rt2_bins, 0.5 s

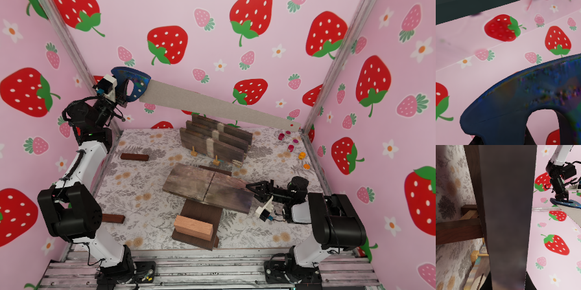R 268 -156 158, 26 97 -1, 5 0 100, 19. L 496 295 518, 78 -44 45, -18 -84 -51, 27. Camera -122 -29 871, 66 0 -75, 0 -100 0

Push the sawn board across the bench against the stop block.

0 95 135 122 128 138 125 255 128 128 128 128 128 128 255
